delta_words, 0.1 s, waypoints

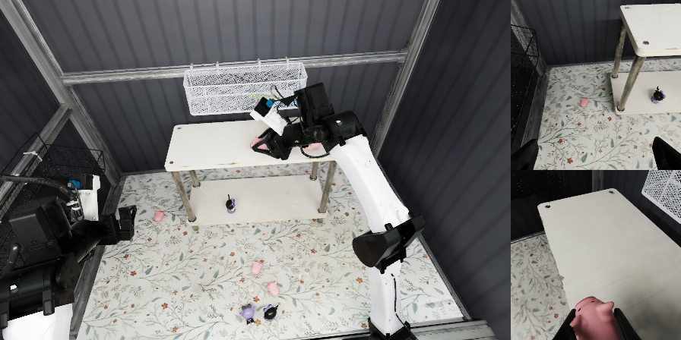R -7 478 550, -80 50 32, 36 -3 93, 31. L -342 499 357, -1 48 88, 100 -1 1, 94. Camera 874, -3 72 69, 100 4 0

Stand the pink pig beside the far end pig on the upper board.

R left 7 down 17 away 21 ccw 4 tipleft 2 close 5 L down 1 tipaway 0
